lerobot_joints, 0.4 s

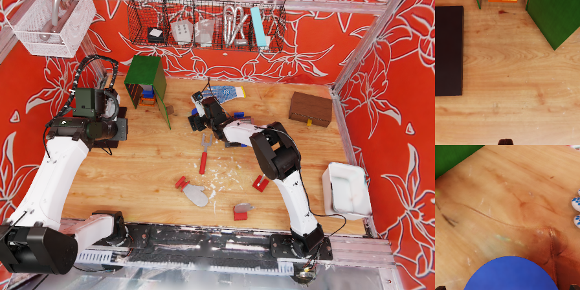R joints 38 137 93 9 0 0, 498 86 50, 66 51 -55, 62 -79 1, 83. L joints 1 64 62 -52 1 0, 295 310 217, 58 1 -82, 2 -100 0, 0. Camera -118 -13 857, 50 1 -86, 6 -100 2
{"right_j1.pos": 37.6, "right_j2.pos": 136.7, "right_j3.pos": 93.5, "right_j4.pos": 9.4, "right_j5.pos": 0.3, "right_j6.pos": -0.5, "right_grip.pos": 91, "left_j1.pos": 1.3, "left_j2.pos": 64.5, "left_j3.pos": 62.3, "left_j4.pos": -52.4, "left_j5.pos": 0.8, "left_j6.pos": 0.2, "left_grip.pos": 0}

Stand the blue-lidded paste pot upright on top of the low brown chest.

{"right_j1.pos": 37.6, "right_j2.pos": 137.7, "right_j3.pos": 93.8, "right_j4.pos": 8.9, "right_j5.pos": 0.3, "right_j6.pos": -0.3, "right_grip.pos": 91, "left_j1.pos": 1.3, "left_j2.pos": 64.5, "left_j3.pos": 62.3, "left_j4.pos": -52.4, "left_j5.pos": 0.8, "left_j6.pos": 0.2, "left_grip.pos": 0}
